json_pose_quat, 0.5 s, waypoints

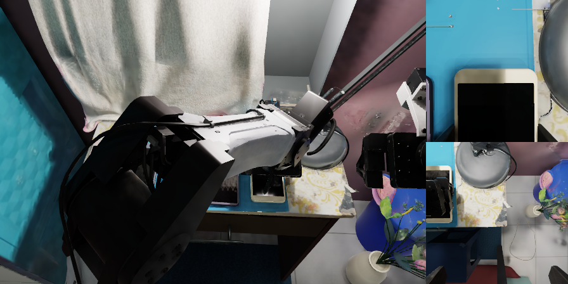R 280 -208 211, 42 0 -91, 0 -100 0, 94. L 397 -54 24, 42 0 -91, 0 -100 0, 70. Camera 46 38 581, 59 4 -81, 6 -100 -1
{"right": {"position": [0.280, -0.208, 0.211], "rotation": [0.001, -0.976, 0.000, -0.217], "gripper": 0.094}, "left": {"position": [0.397, -0.054, 0.024], "rotation": [0.001, 0.976, -0.001, 0.217], "gripper": 0.070}}

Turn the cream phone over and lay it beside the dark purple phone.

{"right": {"gripper": 0.095}, "left": {"position": [0.395, -0.052, 0.021], "rotation": [-0.001, 0.977, -0.001, 0.215], "gripper": 0.059}}
